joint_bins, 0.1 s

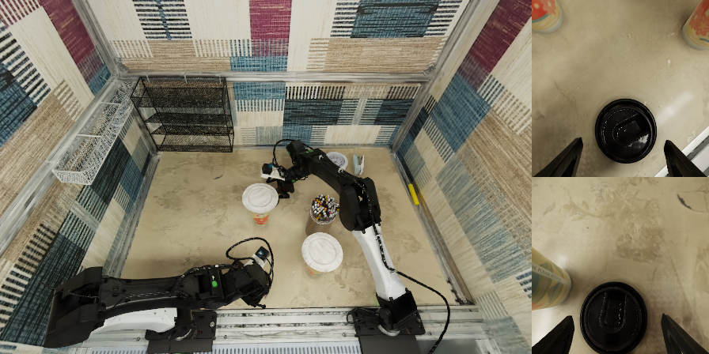R joints 25 147 130 -53 -43 -62, 461 30 62, -7 72 -69, 100 7 -3, 82. L joints -74 60 26 -26 -19 -28, 117 91 67, 42 -36 -83, -65 -76 0, 81. Camera -121 59 872, 62 -1 -78, -2 -100 0

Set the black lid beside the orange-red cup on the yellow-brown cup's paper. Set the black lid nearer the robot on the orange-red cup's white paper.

129 126 120 135 128 129 223 128 133 124 137 128 128 224
